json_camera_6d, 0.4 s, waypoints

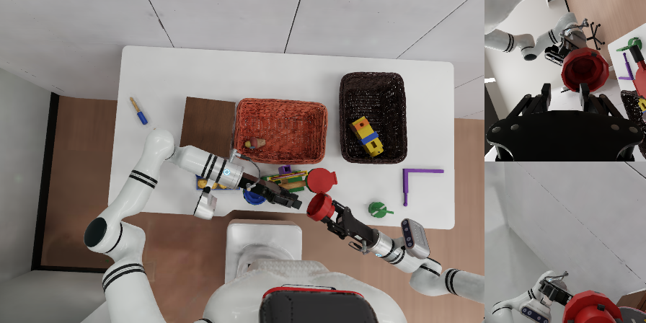R 214 126 683, -84 -52 -13, 28 -63 73, 48. L 119 90 642, 92 38 10, 0 -25 97, 33. Camera 955, -1 -8 -100
{"right": {"position": [0.214, 0.126, 0.683], "rotation": [0.459, -0.579, -0.674, 0.279, -0.626, 0.728], "gripper": 0.048}, "left": {"position": [0.119, 0.090, 0.642], "rotation": [-0.389, 0.893, 0.226, -0.004, -0.247, 0.969], "gripper": 0.033}}

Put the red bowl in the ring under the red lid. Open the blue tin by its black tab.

{"right": {"position": [0.214, 0.127, 0.682], "rotation": [0.461, -0.578, -0.673, 0.275, -0.628, 0.728], "gripper": 0.003}, "left": {"position": [0.132, 0.096, 0.641], "rotation": [-0.382, 0.894, 0.234, 0.019, -0.246, 0.969], "gripper": 0.034}}
